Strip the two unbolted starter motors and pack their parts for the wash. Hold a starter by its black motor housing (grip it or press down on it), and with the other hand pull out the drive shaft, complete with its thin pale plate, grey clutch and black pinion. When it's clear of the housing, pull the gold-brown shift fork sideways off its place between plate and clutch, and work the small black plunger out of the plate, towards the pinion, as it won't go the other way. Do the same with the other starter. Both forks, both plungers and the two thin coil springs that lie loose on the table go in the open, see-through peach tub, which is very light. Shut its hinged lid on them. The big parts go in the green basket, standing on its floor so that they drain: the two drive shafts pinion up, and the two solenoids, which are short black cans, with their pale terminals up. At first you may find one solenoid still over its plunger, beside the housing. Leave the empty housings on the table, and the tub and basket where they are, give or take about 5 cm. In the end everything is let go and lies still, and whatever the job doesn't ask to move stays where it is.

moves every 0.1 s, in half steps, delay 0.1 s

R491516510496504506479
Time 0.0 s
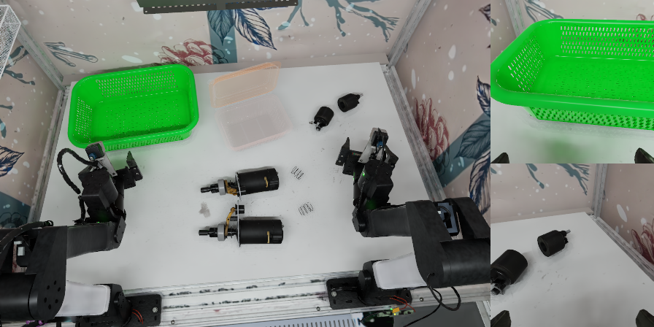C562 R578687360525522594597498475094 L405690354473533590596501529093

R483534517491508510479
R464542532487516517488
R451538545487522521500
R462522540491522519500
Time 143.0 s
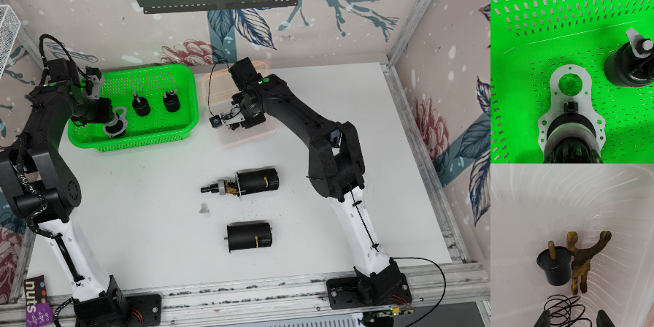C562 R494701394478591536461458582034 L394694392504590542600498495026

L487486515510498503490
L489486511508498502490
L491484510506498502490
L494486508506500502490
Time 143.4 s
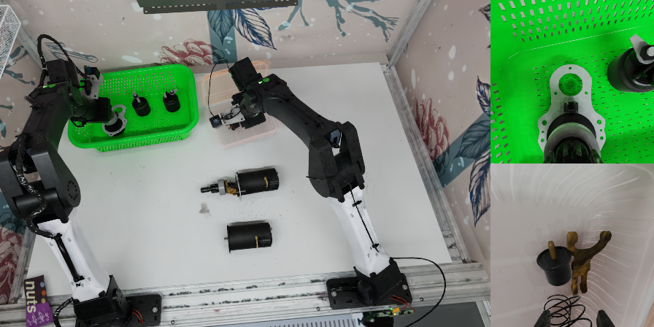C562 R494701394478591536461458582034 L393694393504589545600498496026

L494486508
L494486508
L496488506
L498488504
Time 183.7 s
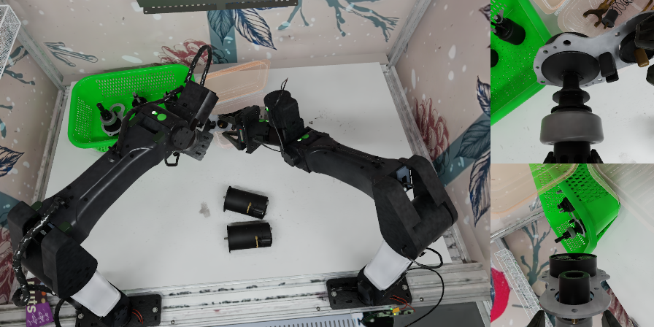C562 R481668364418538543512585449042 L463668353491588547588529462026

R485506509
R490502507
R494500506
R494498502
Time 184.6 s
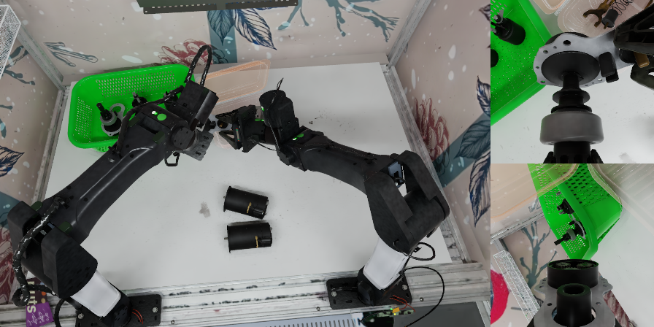C562 R479670366418537543512585449042 L463668353491588547588529462026

hold
hold
hold
hold
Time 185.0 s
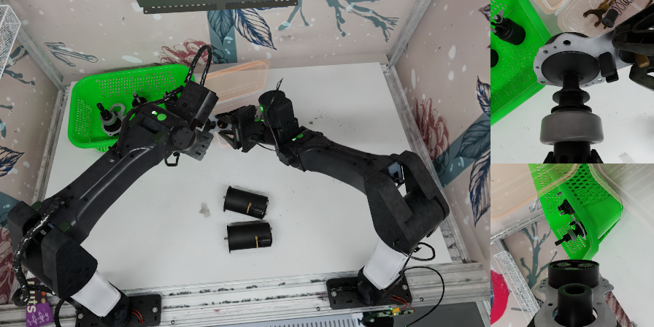C562 R479670366418537544512585449042 L463668353491588547588529462026

R500500500500502500460
R498500500500502500460
R498498498500500500474
R498498498500500500474
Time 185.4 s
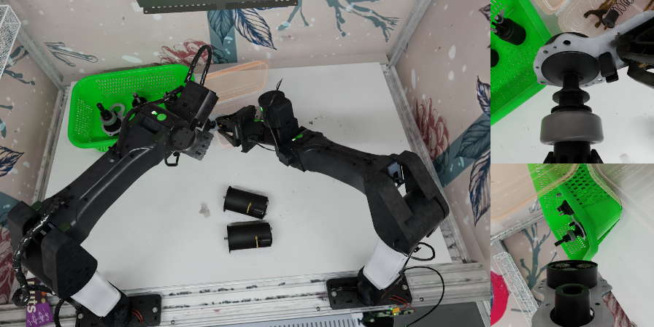C562 R479670366418538544512585449027 L463668353491588548588529463026

R497494490500498500474
R495490484
R492484471500494504490
R488478459500490506490
R489472451500486508490
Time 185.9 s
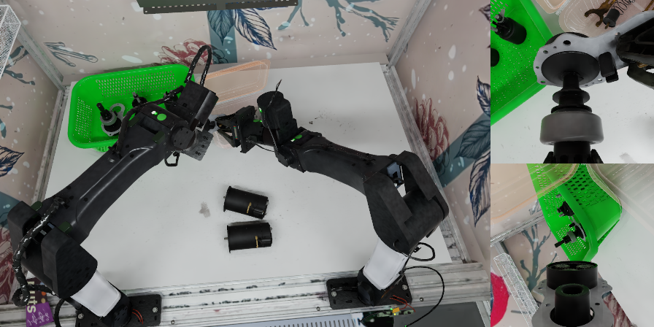C562 R479670365419538545511585448027 L463668353491588547588529463026

R487466445499482510490
R487460447501482510490 L504498506
R483456445501478512490 L502496508
R481454441501476512490 L501496510
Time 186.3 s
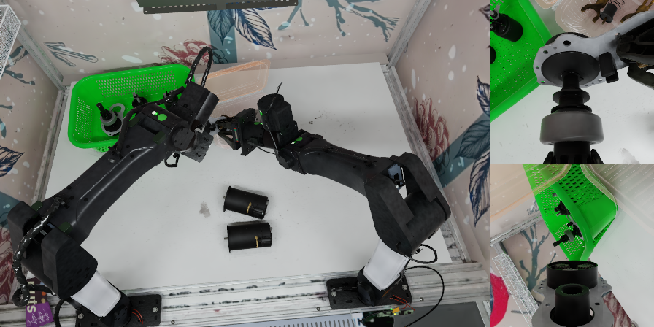C562 R479671364419538544511584447027 L463668352491589546588529461026

R478450437503472514490 L499496510
R478448435503472514490 L499496510
R476448432503470516490 L500496508
R476448430503468518490 L502496508
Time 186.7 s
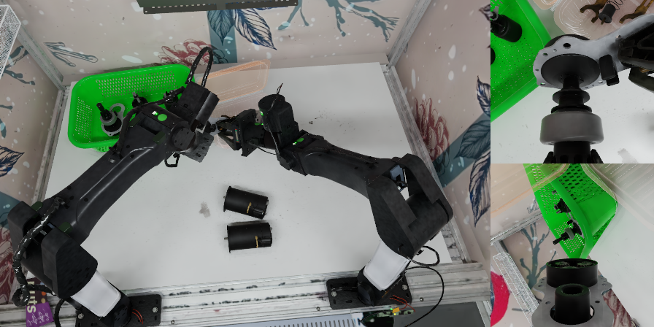C562 R479670363418538543511584447027 L463668352492588546587529461026

R476450434501468516490 L502496506
R487464451501478512490
R502478472502488506490 L496502494
R505480482502492504490 L493506490494500504490
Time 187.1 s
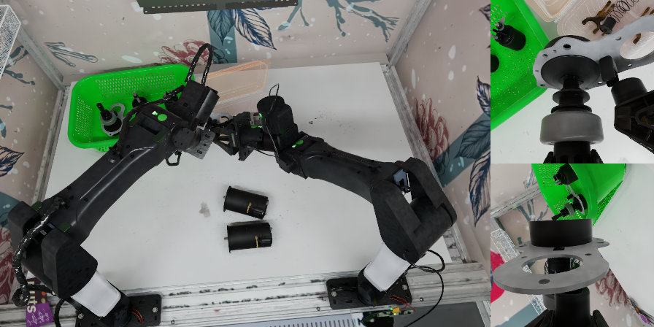C562 R475666356412533533512585448027 L464667354493587550588529462026

R507480484502494504490 L493506490494500504490
R507480484502496504490 L495506490494500504490
R507484488 L495506490494500504490
R506490492 L496504494
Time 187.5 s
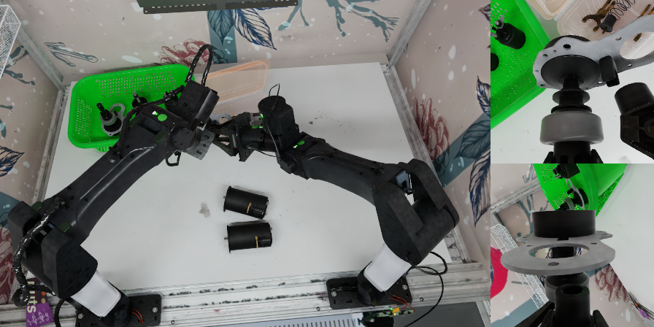C562 R475664355411532532512585449027 L464667353492587549588529462026

R502496498 L498502496
hold
hold
L502498504
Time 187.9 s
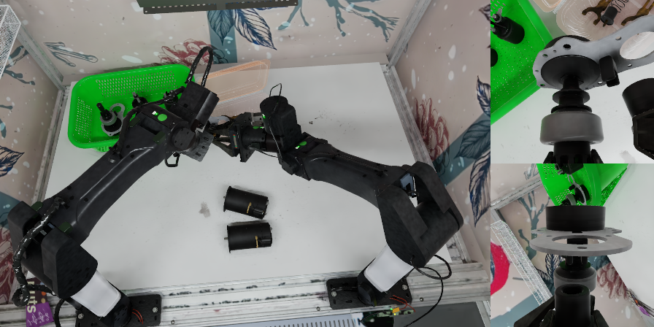C562 R476663354410531531512585449027 L463668352491588547587529462026

L502498504
R520504499 L500498502
R538506498 L500498500500502500490
R560498508500502494490 L490496493496510506490
R575484524501506488490 L481496489491516512490
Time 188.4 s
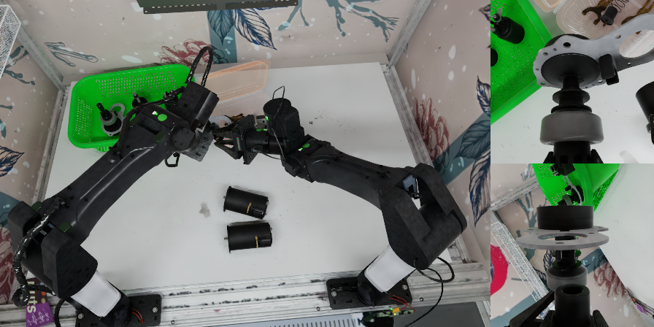C562 R480665354411532531512584447027 L463668352491588547587530461026

R555484519503502488490 L483494489491516512490
R545478527499504482490 L479490489489520513490
R538470538495504478490 L479486487485524515490
R537462546495506476490 L477486487485528517490
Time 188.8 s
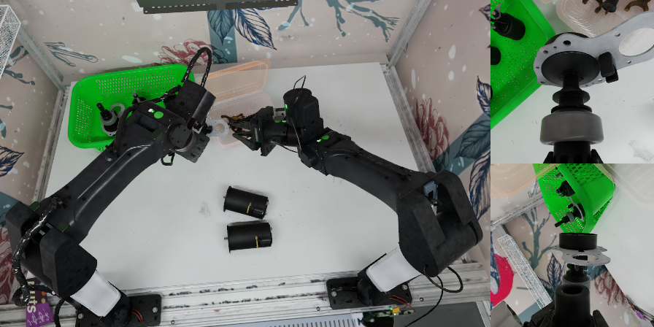C562 R489660359414537535514584447027 L460667351488589544582534454026

R538478562492510469490 L473488484481532521490
R538510570486512461490 L471496480475534523490
R529538560482510463490 L475502478475530521490
R521576555478510461490 L477510481475530521490
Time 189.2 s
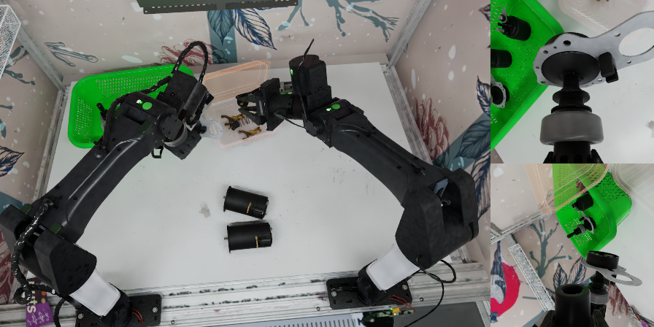C562 R494650371420544541519583448027 L455662351485590541572538443026

R515598553474512458490 L479518481473532522490
R509600559476512459490 L479520483473532522490
R506600560480514459490 L477524485473532522490
R509600557482514459490 L475528482473530522490
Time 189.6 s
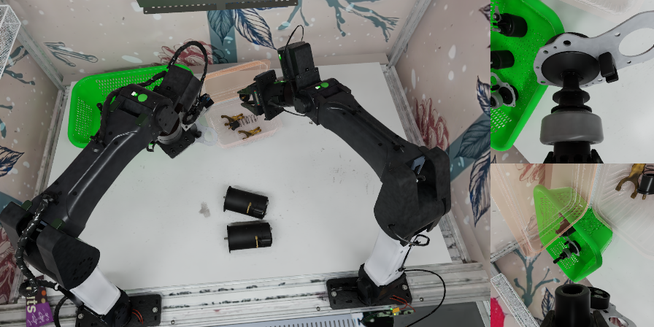C562 R494661380431559541528574439027 L452662350481591536561540431026

R511600557482514459490 L473532482473530524490
R505606550481516457490 L469538480470532526490
R500612542479518455490 L465544478468534528490
R499598524480514461490 L469542478473530524490
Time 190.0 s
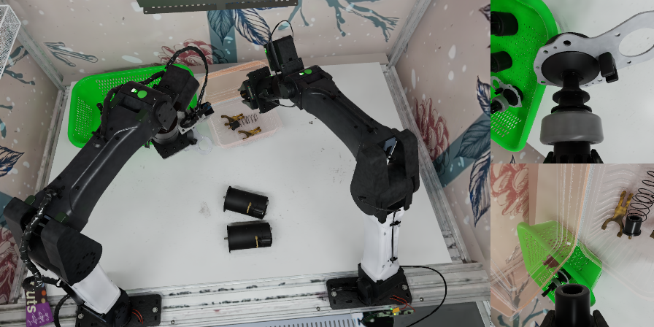C562 R494672391444571542534566433027 L448664350477592532547539421026

R492600502478518459490 L463548474468532528490
R491602485477524455490 L458560467464536532490
R481602483477526455490 L452566465460540536490
R477604479477526457490 L448570463458542540490
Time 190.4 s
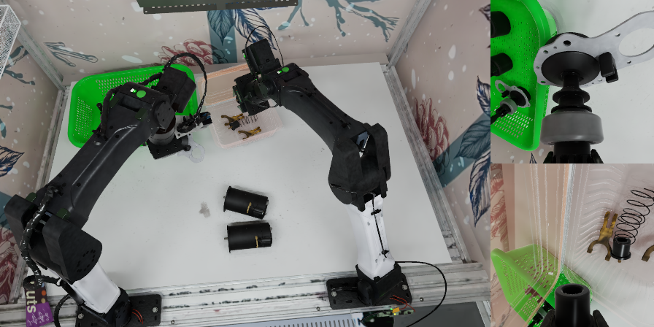C562 R488681392459581541538556427027 L443667349471591529530537412026

R489602483480522463490 L448564465460542540490
R505596488482520467490 L448558465460542540490
R518586493486514473490 L446552463460542540490
R522576497489510479490 L444546463458542540490
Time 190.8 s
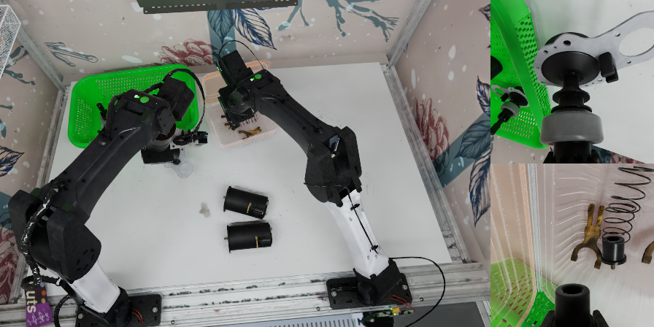C562 R483692391470587539538548421027 L437672348462589525508531405026

R522566493491508483490 L442542461455542541490
R520562493493506486490 L440538458455544543490
R518562493493504486490 L442540457455542543490
R516552495493504488490 L444544457455540541490
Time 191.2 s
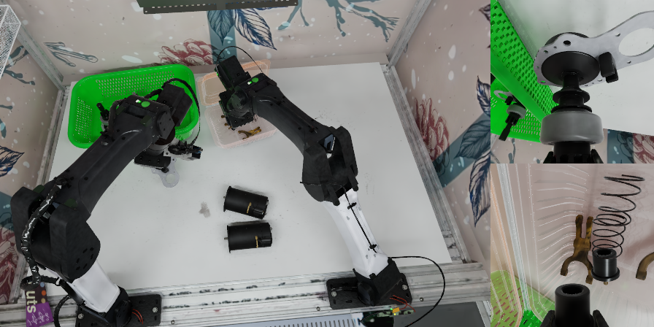C562 R484696391473589538538546420027 L431676347453585524486520403026

R514544499495504488490 L452552459460534536490
R514544497495504488490 L460560462464526532490
R516546497495504488490 L466550462469518524490
R516546495495504488490 L472548462473512520490
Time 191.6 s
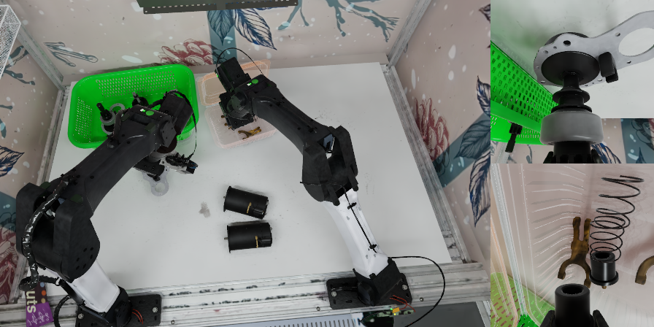C562 R484696391473588539538547420027 L428681347448582525473512405026

R516548493493504488490 L474550462475508519490
R516544493493504488490 L472556458473506516490
R516540495493504488490 L473554456473506516490
R514538493493502488490 L473550454473504516490
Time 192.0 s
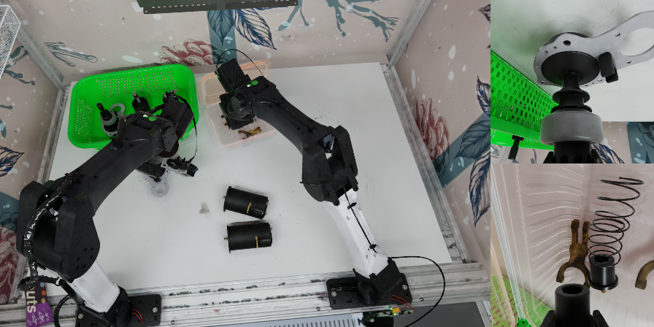C562 R484698392474589539538546420027 L428685348448581527470512405026

R512530493492502492490 L473548454473504516490
R508512494496500494490 L471548454473504516490
R502494500 L473544454473504516490
R500492500 L471544452471502516490
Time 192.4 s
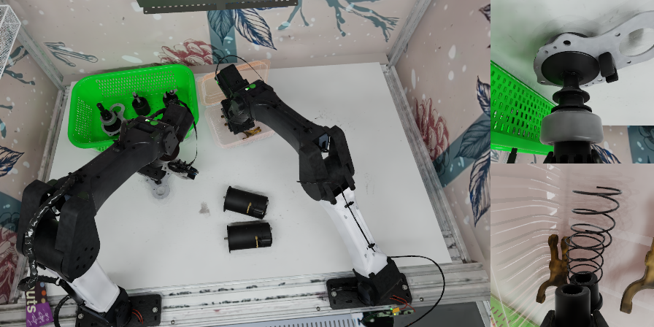C562 R486703391479591536539542418027 L428688347448581527470512405026

R498492502 L471542450471502516490
L471538450471502516490
L469536448471502518490
L471532448471504518490
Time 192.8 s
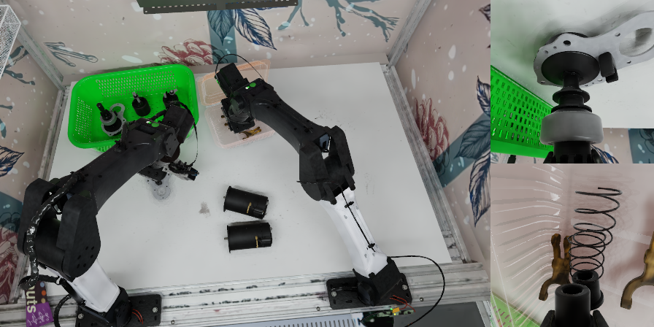C562 R486702391478591536539542418027 L428689348448581527470513405026

L471532448471504516490
L471532448471504516490
L471530448471502516490
L475528452473502514490
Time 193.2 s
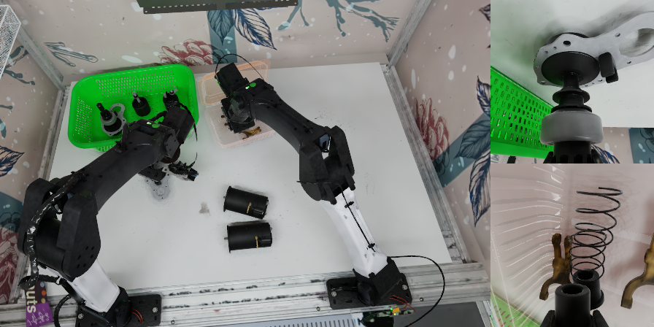C562 R486702391478591536539542418027 L427689347446580527469512406026

L481526455473502510490
L486524459476502507490
L490522465478500505490
L495516476484500501490
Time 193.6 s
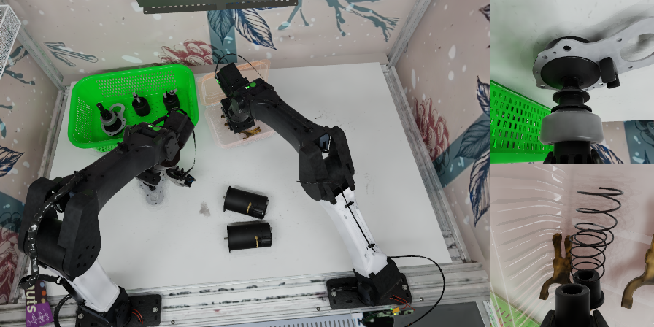C562 R486702391478591536539542418027 L425691344442578522468504405026

L499510484490500499490
L503506490494500498490
L504504494
L504502496
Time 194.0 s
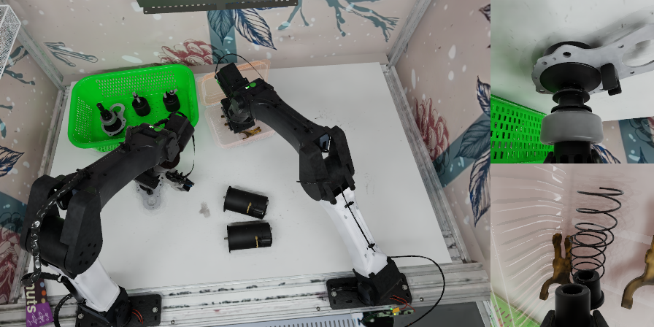C562 R486702391479591536539542418027 L424692342441579519469500405026

L504502498
L504500500
L504500500
L504500500
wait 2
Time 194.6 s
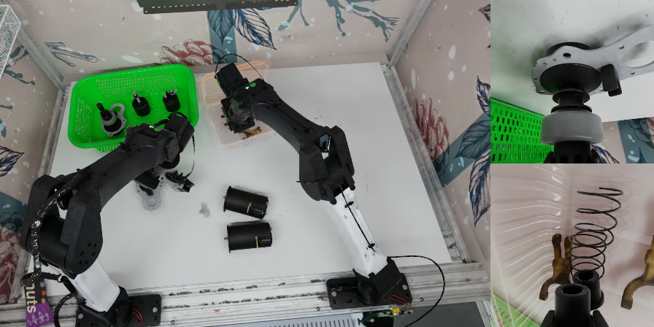C562 R486702391479591536539542418027 L424693341442579518469499405026

hold
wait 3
R500500498500500502515 L502498502502500498523
R498500496500500502515 L502498502502500498523
R503486490500500502514 L500494500502500498520
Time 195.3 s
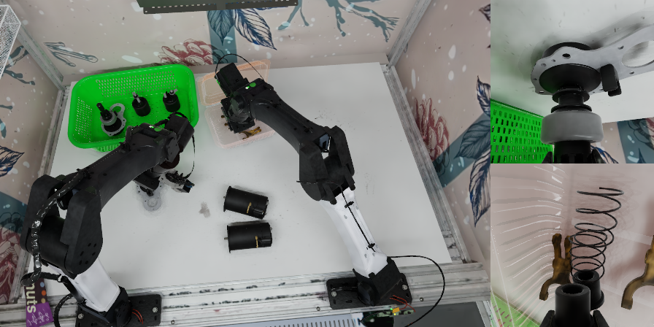C562 R486702391478590537539543418040 L424693341442579517469498405047

R507472482 L502492502
R513440477500498498500 L504472498
R515402477506496496500 L504454494
R521370477517490489500 L510430499506498496500
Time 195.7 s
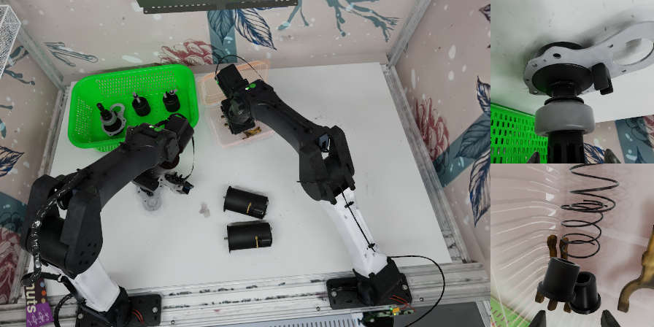C562 R487702389479591535540540418041 L424692340441579516468495405047

R525350483527484484500 L514412503508496492500
R533354480533480476500 L518422505509492485500
R541368476536476470500 L516442499509488479500
R548386473536476466500 L510468493508480468500
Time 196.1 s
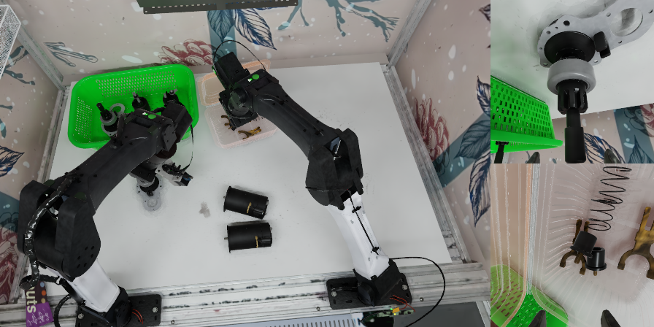C562 R488685388481588544549547427041 L425682341444581517469498405047

R548400473536476464500 L504484494508474460500
R541412486540476464500 L500490498511470453500
R532416496542476464500 L502490502513468449500
R526424508544474465500 L508490504515470447500
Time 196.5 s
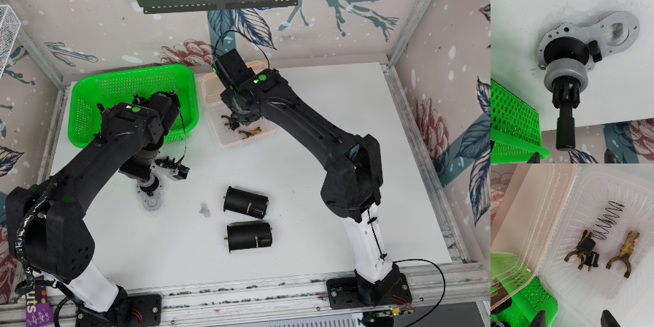C562 R493672383489582556568547444041 L424681339458590509483502401047

R519430515544474467500 L512492507515470447500
R519436517544476467500 L514494509515470445500
R517434519546476469500 L514498509515470445500
R515432519548476469500 L514500509515470445500
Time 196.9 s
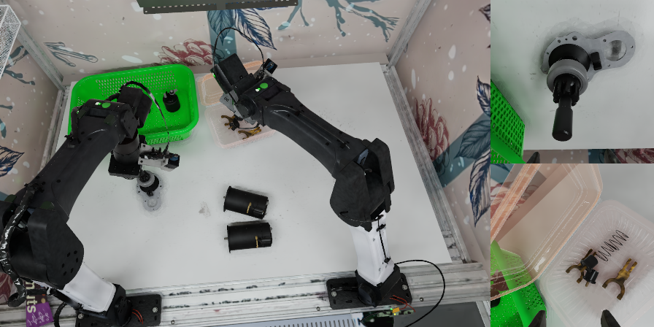C562 R494669384493574566581543461041 L423680338475597506498506400047

R513426519548474471500 L514498509515472447500
R511420521550474473500 L515496513517472445500
R509418523550474473500 L515494515517472445500
R502414528550476473500 L515494515517470445500
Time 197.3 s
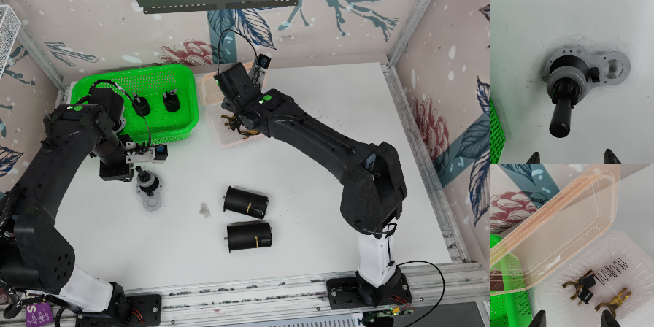C562 R496665386493561579593532483041 L421681337500600506518506402047

R498410534550476473500 L515492517517470445500
R492406542550476473500 L515490517517472447500
R492408540546476475500 L515488517519474449500
R498418534537482482500 L517486519518480459500
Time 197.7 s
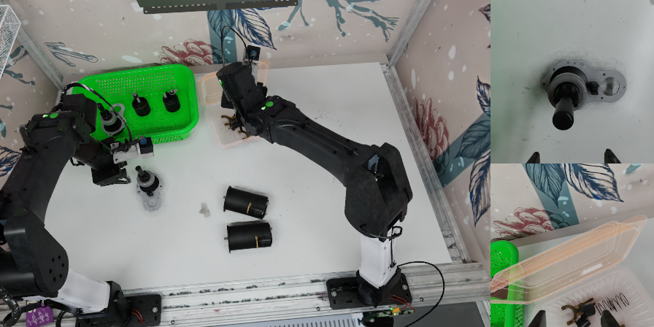C562 R493658391489547588598519503041 L420683337521597510535502406047

R500430530533486484500 L517484519518484465500
R498438526529486488500 L515484519518486469500
R500446526527488490500 L511486517516488473500
R501454524523490491500 L507486514515488477500
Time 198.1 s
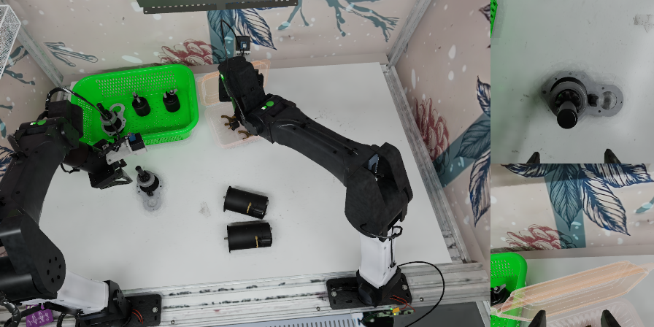C562 R491651395485537592599509512041 L420683337533593514542499409047

R499462520518490495500 L509484517515490479500
R499468520516490495500 L507486514515492481500
R499472522516490495500 L505488514515492483500
R501474524518490493500 L503488512515494485500
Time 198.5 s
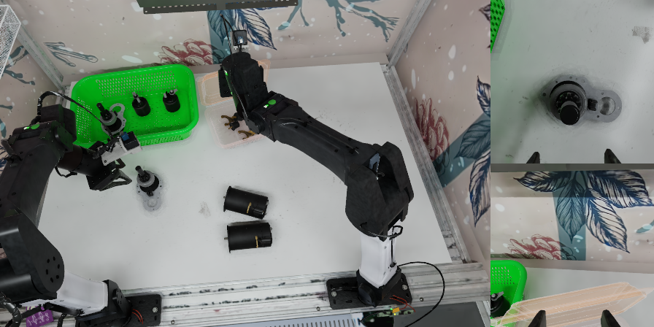C562 R491648397483532593599503517041 L420683337538591516545497411047

R499478520516490495500 L505488512515494487500
R499482514512494499500 L505486514515496489500
R499488510508496500500 L507486514514498493500
R502494508506498502500 L507486514512498493500
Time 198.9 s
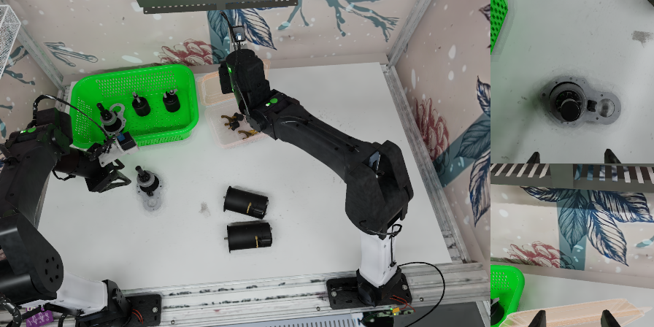C562 R491645399481527594598498521041 L419683336541589518547495412047

R502494506504498504500 L507486514512498495500
R502494506504498504500 L507486514512498495500
R502496504 L505488512510498495500
L504492508508498496500
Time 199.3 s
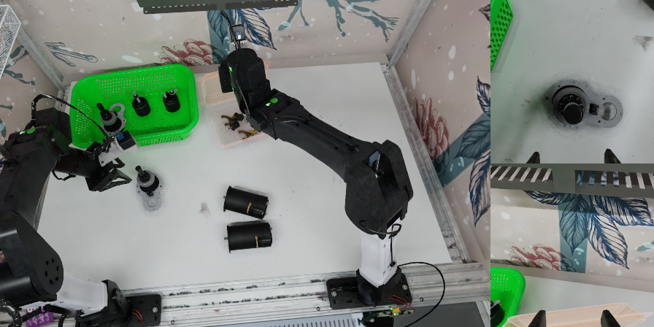C562 R491645399480526594598498521041 L420682337542588521548498412047

L502496504
R502506498
R502506498
hold
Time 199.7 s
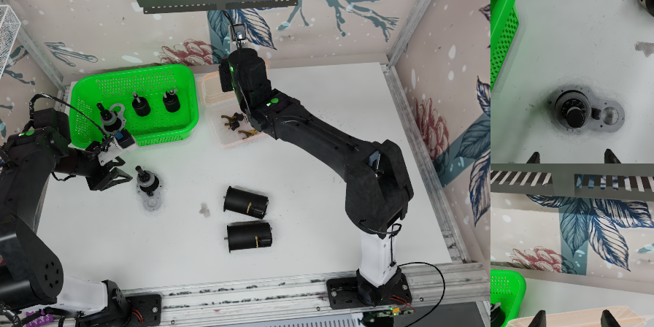C562 R491645400479525594598499522041 L421681338544587523548499412047

hold
hold
R492518508492496498500 L506516508
R483538517486490497500 L513530519
R478554533474484492500 L523546521
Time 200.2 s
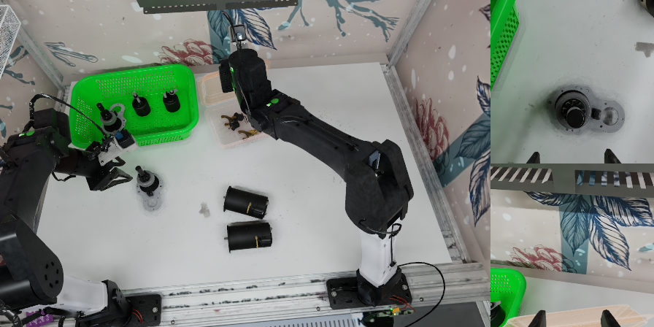C562 R490646400478527594597499523041 L421682338543587524549499413047

R476560541467480490500 L531558522
R482554537465482490500 L529562518
R486550525463484490500 L523556515
R490546507467488490500 L513542515
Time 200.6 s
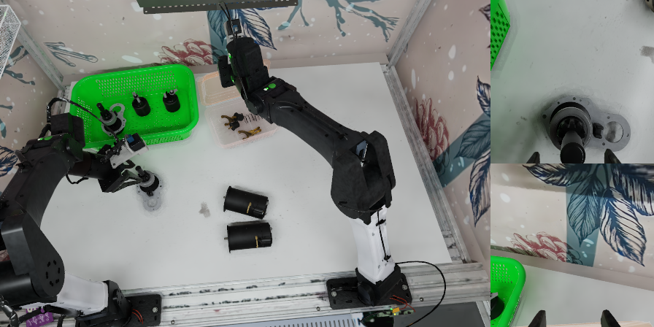C562 R488652408473538589595499530041 L425689339545587523548498413047

R492544496470492492500 L509534515
R502544474472496492500 L505530512
R506538460476498493500 L504528508496500506500
R516536441474500492500 L504526504496500506500
